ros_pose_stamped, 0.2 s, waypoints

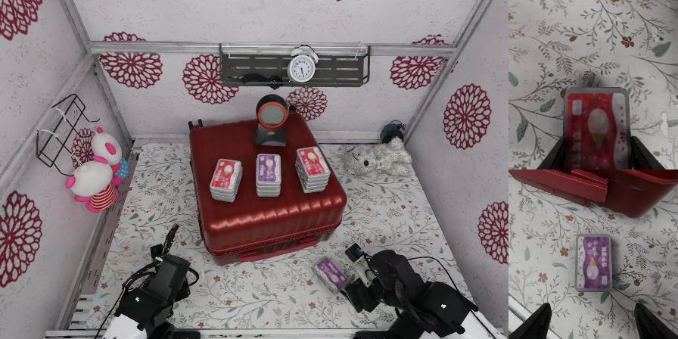R 137 -194 107, 47 35 -81, 59 -80 0, 80. L 158 299 47, 54 15 -83, 30 -95 3, 59. Camera -121 77 879, 64 -2 -77, -1 -100 1
right_pose: {position: {x: 0.1374, y: -0.1945, z: 0.1067}, orientation: {x: -0.904, y: -0.298, z: -0.292, w: 0.095}}
right_gripper: {position: 0.0797}
left_pose: {position: {x: 0.1577, y: 0.2988, z: 0.0470}, orientation: {x: -0.944, y: -0.149, z: -0.294, w: 0.033}}
left_gripper: {position: 0.0592}

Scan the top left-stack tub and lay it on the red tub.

right_pose: {position: {x: 0.1373, y: -0.1945, z: 0.1066}, orientation: {x: -0.904, y: -0.298, z: -0.291, w: 0.095}}
right_gripper: {position: 0.0803}
left_pose: {position: {x: 0.1537, y: 0.3032, z: 0.0419}, orientation: {x: -0.945, y: -0.150, z: -0.289, w: 0.043}}
left_gripper: {position: 0.0487}
